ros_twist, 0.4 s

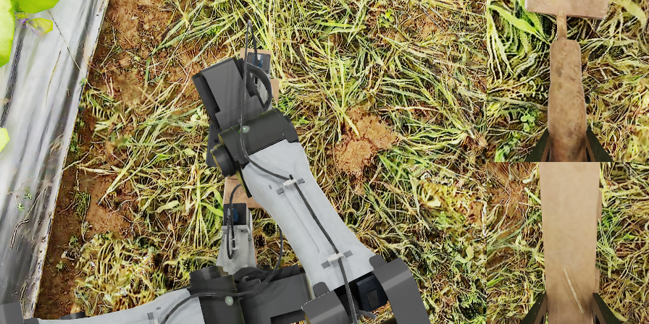R 306 -5 62, 26 4 -96, 3 -100 -4, 44. L 120 -26 30, 26 -8 -96, 14 -98 12, 32. Camera 61 -30 1044, 22 3 -98, 12 -99 0

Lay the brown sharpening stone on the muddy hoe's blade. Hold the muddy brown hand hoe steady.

right_twist: {linear: {x: -0.001, y: 0.000, z: -0.022}, angular: {x: -0.01, y: 0.01, z: 0.00}}
right_gripper: {position: 0.000}
left_twist: {linear: {x: 0.000, y: 0.000, z: 0.000}, angular: {x: 0.00, y: 0.00, z: 0.00}}
left_gripper: {position: 0.018}
